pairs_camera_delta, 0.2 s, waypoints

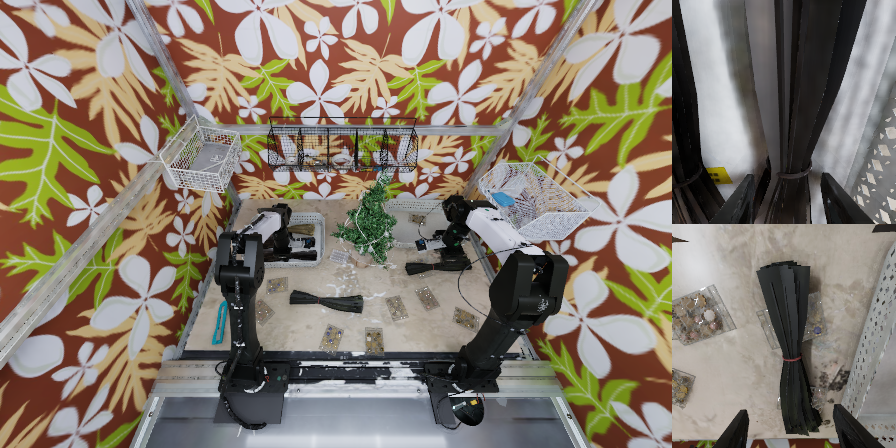R 382 116 785, 0 64 77, -4 -77 64, 62. L -209 130 901, -1 63 77, 4 77 -63, 44. Camera 800, 0 -63 -78

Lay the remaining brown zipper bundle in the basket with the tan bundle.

R: rotation rx=-0.1 ry=+0.0 rz=+0.0 grip=+1 | L: position x=+10 y=-33 z=-48 rotation rx=-0.5 ry=+1.0 rz=+0.4 grip=+18
